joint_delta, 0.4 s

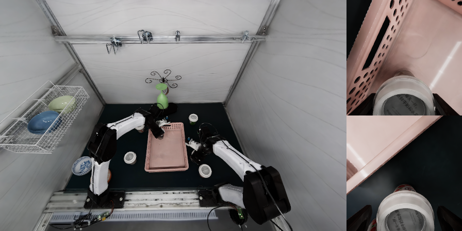R joints 15 76 43 -46 -9 -36, 223 -216 71, 15 20 -97, 79 -61 -1, 94. L joints -32 123 98 -49 10 29, 390 31 72, 14 -29 -95, -88 -47 1, 73. Camera -66 -60 794, 65 -1 -76, -1 -100 0

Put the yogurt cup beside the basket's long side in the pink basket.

R500500500500500500495 L500500500500500500513
